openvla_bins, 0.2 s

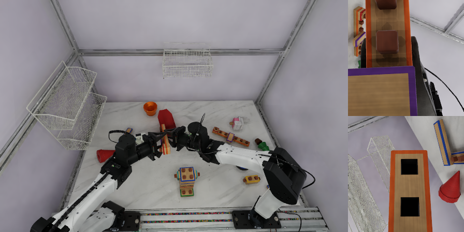R -36 86 800, -81 -18 56, 6 92 39, 31. L -41 104 738, 77 -32 56, -7 -91 -42, 55. Camera 878, 0 -65 -76

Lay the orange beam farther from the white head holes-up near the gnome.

128 127 128 128 128 128 0 112 133 116 127 125 129 150
